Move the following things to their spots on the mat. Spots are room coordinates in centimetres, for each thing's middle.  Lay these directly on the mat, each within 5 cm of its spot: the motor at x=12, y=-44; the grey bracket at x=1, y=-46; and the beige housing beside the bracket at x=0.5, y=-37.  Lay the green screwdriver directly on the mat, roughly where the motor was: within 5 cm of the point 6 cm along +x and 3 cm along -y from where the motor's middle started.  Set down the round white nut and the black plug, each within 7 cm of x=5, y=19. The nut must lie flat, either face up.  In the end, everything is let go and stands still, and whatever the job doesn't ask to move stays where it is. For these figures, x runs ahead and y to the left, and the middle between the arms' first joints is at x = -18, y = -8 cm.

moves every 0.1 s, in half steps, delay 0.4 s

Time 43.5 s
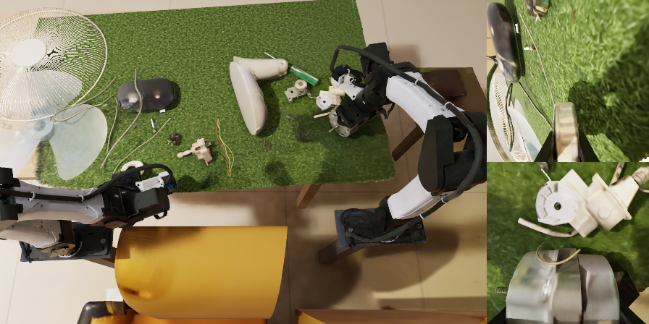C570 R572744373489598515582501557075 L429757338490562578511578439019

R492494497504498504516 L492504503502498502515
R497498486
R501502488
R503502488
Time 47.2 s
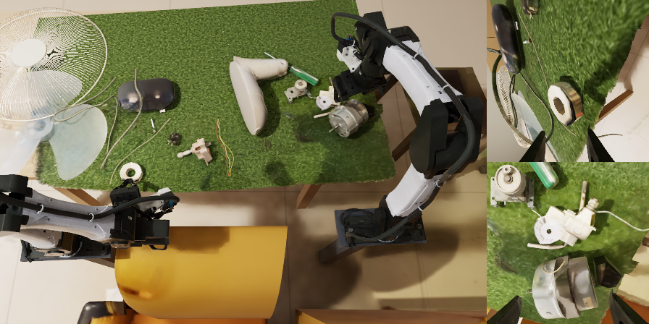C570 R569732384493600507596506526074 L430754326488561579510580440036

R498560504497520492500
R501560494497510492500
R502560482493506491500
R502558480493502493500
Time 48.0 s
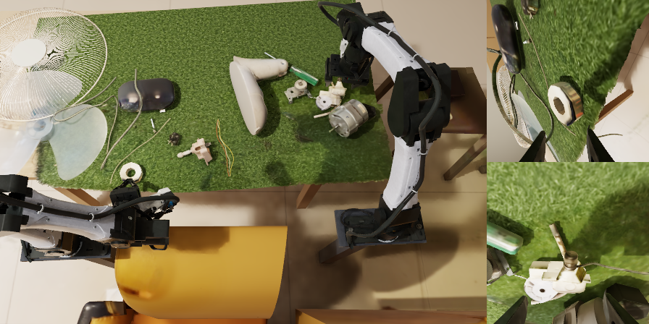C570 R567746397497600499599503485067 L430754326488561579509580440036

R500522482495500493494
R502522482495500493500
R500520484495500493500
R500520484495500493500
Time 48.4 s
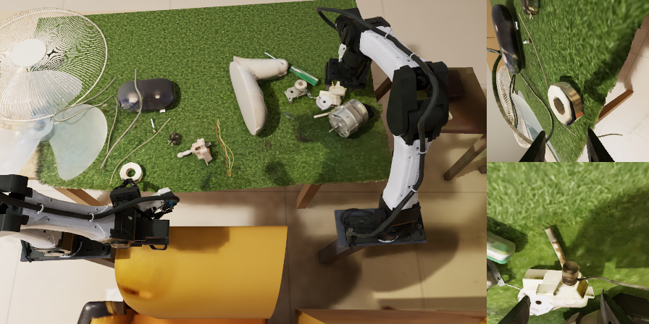C570 R567749397497600499599503485060 L430754326488561579509580440036

R499516486495500493492
R501510492496500496492
R502506496498500496495
hold
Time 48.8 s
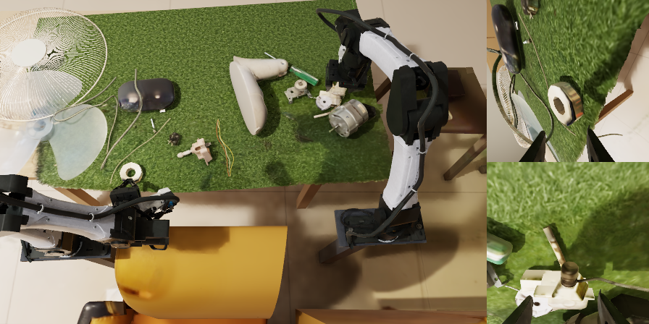C570 R567750396498600498599502485057 L430754326488561579509580440036

hold
hold
R500500500500500500481
R500500498500500500481
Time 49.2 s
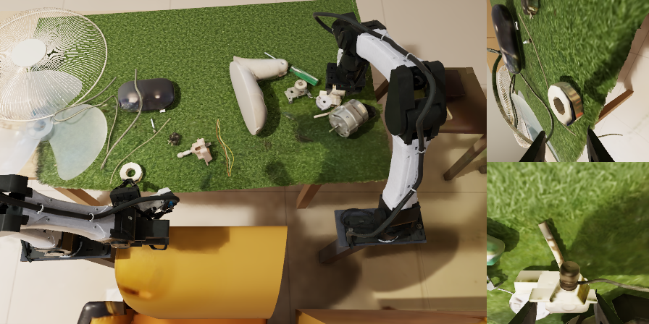C570 R567752395500600497599499485049 L430754326488561579509580440036

R500500498500500500483
R500500498500500500483
R500500498500500500483
R500500504500494500490
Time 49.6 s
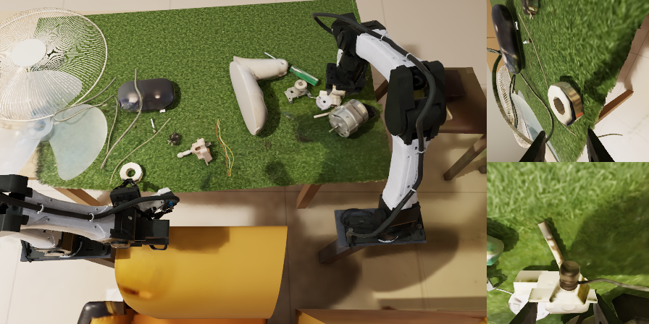C570 R567752395501600497599499485048 L430754326488561579509580440036

R497498508500486500490
R496498516500476500490
R494498523500468500490
R491498529502464502490
R491498529502464502490
R491498525502472502490
R492498521502478502490
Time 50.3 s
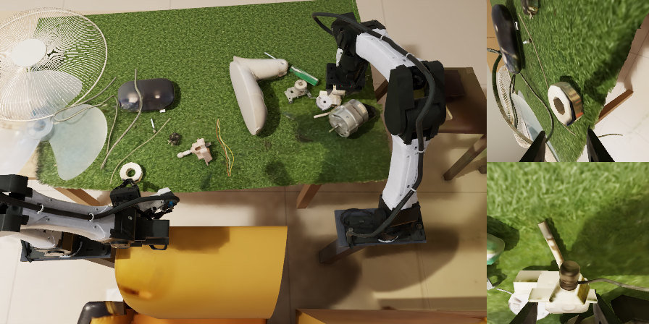C570 R567752395501600496600498492048 L430754326488561579509580440036

R492498517504484502490
R492498515504490502490
R492498515504492502490
R492498515502494502490
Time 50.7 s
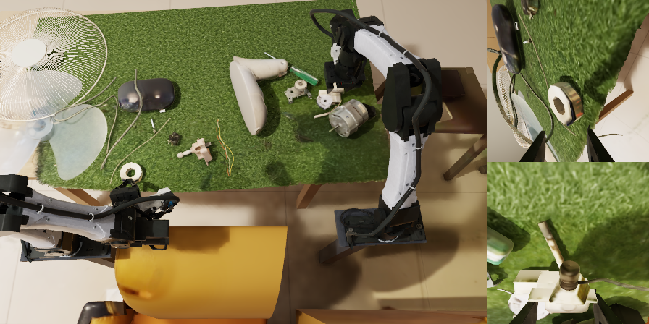C570 R566752397502600496600499503048 L430754326488561579509580440036

R495498514502496502490
R495498510
R496498504
R496498504
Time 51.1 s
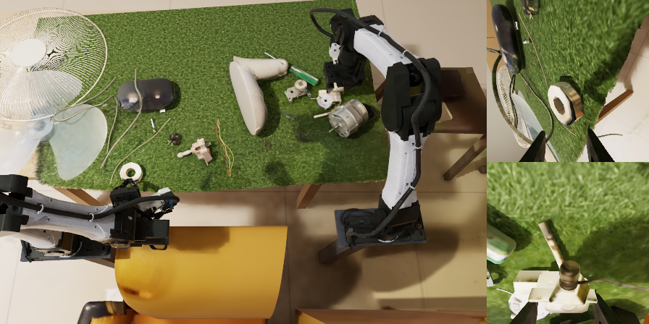C570 R566752398502600496600499508048 L430754326488561579509580440036

hold
hold
hold
hold
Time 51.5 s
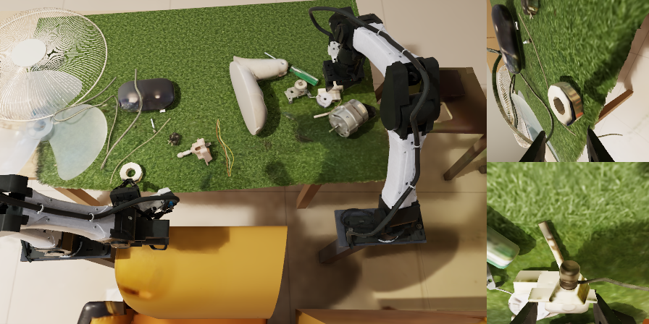C570 R566752399502600496600499509048 L430754326488561579509580440036

R500498500500500500517 L507496507492490497500
R500498500500500500517 L512490515484480496500
R500494500502500500513 L525482531471464493500
R500488500 L530482541459452492500
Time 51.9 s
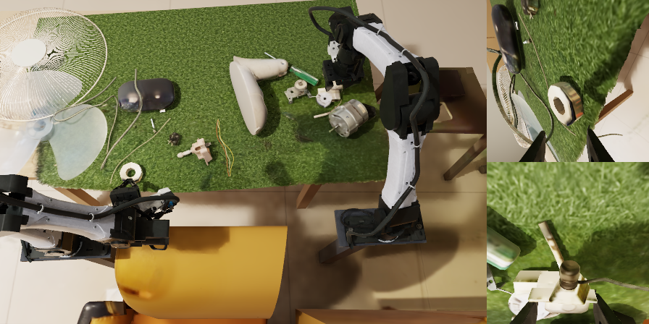C570 R566752399501600497600499509048 L430754326488561579509580440036

R500464500 L541484552447442485500
R502440500 L544490557440436478500
R490418503504504500500 L550492561439432468510
R479410504508508499500 L554496562442430460510
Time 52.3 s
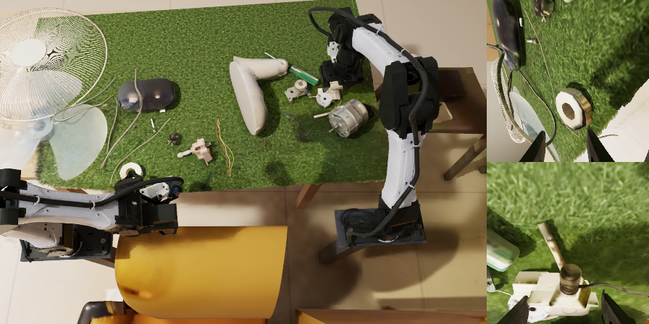C570 R566752399502600496600499509063 L434749331481567572523574437036

R443418504517520496500 L558502560447428452511
R415428503521532490500 L562508559449426447507
R393442501522544486500 L559518552457430447500
R391456503524552482500 L556524544463436450500
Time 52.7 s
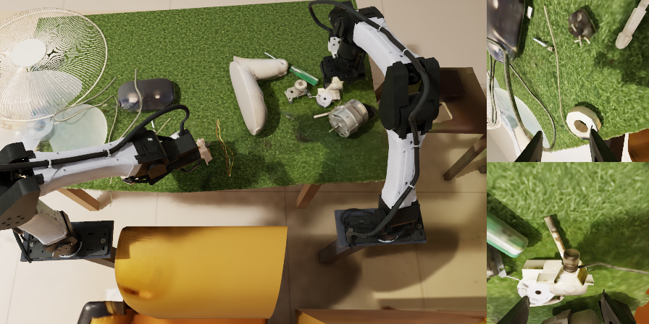C570 R565746399502600495600499509063 L440743345470585543556552435043

R423494506518550482500 L544544525468450462500
R455526505512546481500 L535560514473462471500
R495546512508536485500 L524578500480476482500
R519552514505526488500 L515586491485486490500
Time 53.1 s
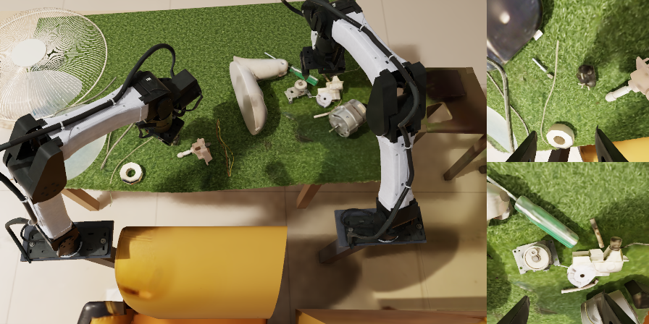C570 R544734400505600505600495498063 L450740360487598514590517459051

R525534511505516492500 L498572480484492498500
R528522499499510492500 L489556475481496504500
R528512497499508492500 L490540479485496505500
R526508499499508492500 L492534483488496503500
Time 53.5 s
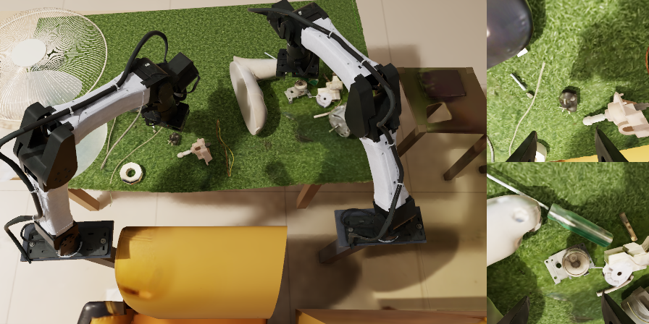C570 R536741401511599508598491482063 L455746365500600509596503472051

R526508497499506492500 L490534483488498503500
R526508499499506492500 L490534483488498503500
R521506496499504494500 L491528487490498503500
R514500499 L495518493494498501500
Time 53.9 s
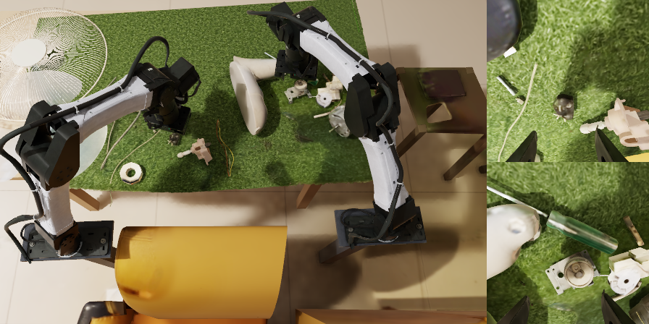C570 R536743401512599508597490480063 L455749364500600507596502473051

R512500501 L498508498
R508496503
R504494502
R500494502
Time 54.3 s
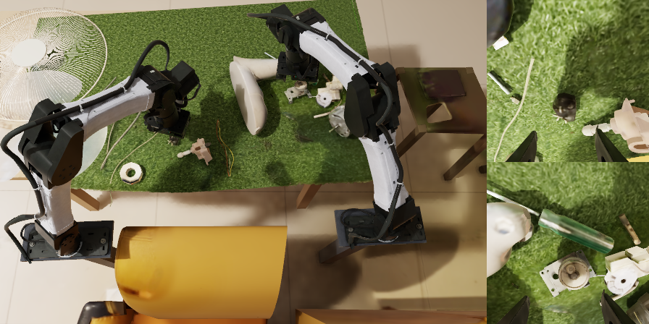C570 R537744400515599507597487479063 L454753362498600503596502473051

R498494500
R498494500
R498494500
R498494500
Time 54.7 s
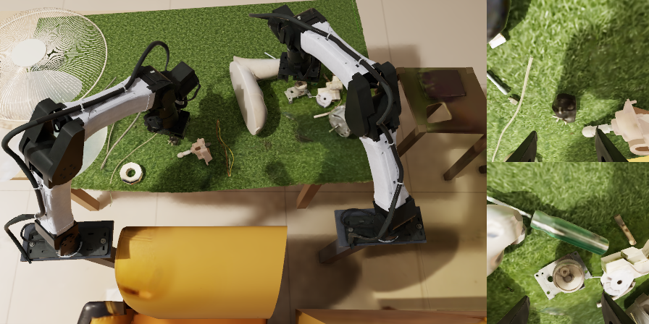C570 R539744400516599507597486478063 L454753362499600502596502474051

R498494500
R498496500
R498496500
R498496500
R498496500
R502506502 L498510500500504502500
R506518503 L496522500500506502500
R510528505 L496530500500506502500
R512528505 L494532499498508502500
R510532505 L496534500500506500500
R508538505 L498536500
R506528501498498500489 L496524498500506502491
R504516498498498498489 L496510496498504502491
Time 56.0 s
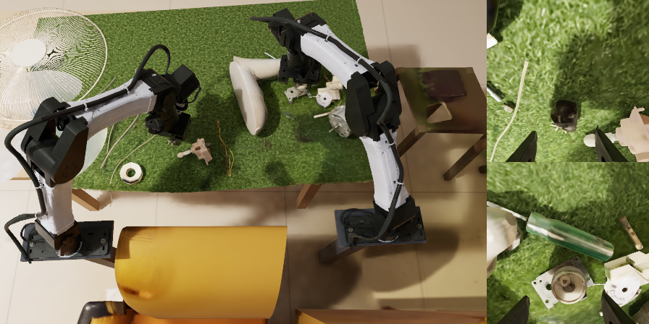C570 R540749401515599508596487477063 L454758362498600502596502473051

R502510500498498500494 L500500500500504500495
R502508500
R502508500
R502508500
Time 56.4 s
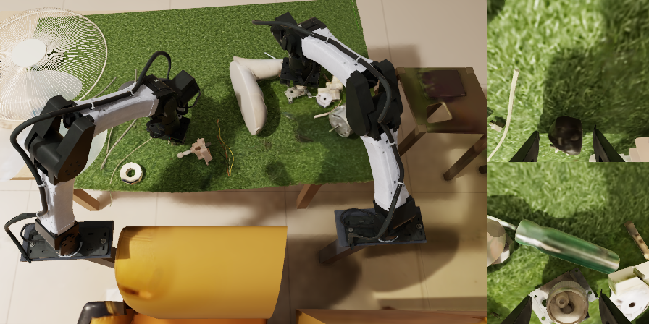C570 R540752401515599508596487476056 L453763362498600501596502472045

R500506500498498500491 L500498500500504500491
R500506500498498500491 L500496500500502500491
R500506500498498500495 L500498500
R500506500 L502498500
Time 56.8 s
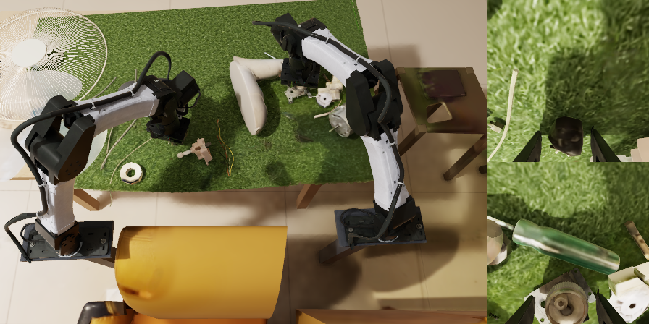C570 R541753401515599508596487476054 L453763362498600501596502472043

R500506500
R498506500
R498506500498500500460 L502498502500500500466
R498506500498500500460 L502498502502500500466
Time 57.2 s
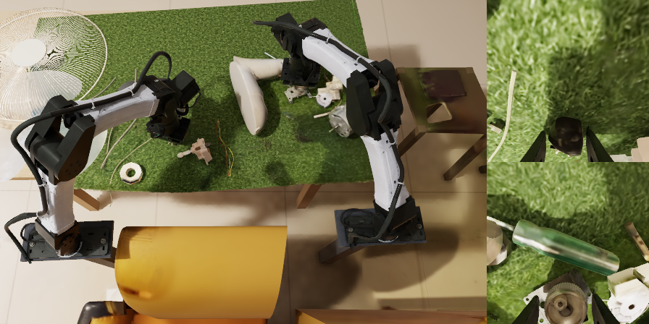C570 R541753401515599508597487477045 L453763362498600501596502471035

R498506500500500500466 L502498502502500500473
R498506500500500500466 L502498502500500500473
R498506500498500500466 L502498500500500500473
R498506500 L504498502
